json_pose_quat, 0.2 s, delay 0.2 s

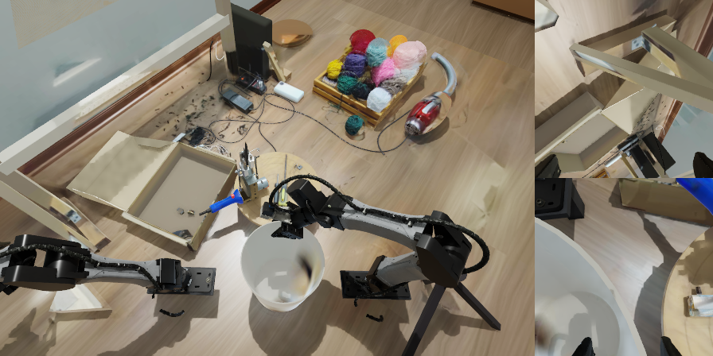R 144 10 238, -3 67 -74, 100 -4 -8, 46. L 22 727 293, 64 8 -77, 56 64 53, 93. Camera -169 21 1076, 51 2 -86, 2 -100 -1
{"right": {"position": [0.144, 0.010, 0.238], "rotation": [0.275, -0.684, -0.635, -0.231], "gripper": 0.046}, "left": {"position": [0.022, 0.727, 0.293], "rotation": [0.292, 0.387, 0.856, 0.177], "gripper": 0.093}}

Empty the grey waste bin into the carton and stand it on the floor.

{"right": {"position": [0.143, -0.005, 0.213], "rotation": [0.241, -0.697, -0.646, -0.197], "gripper": 0.047}, "left": {"rotation": [0.292, 0.387, 0.857, 0.177]}}
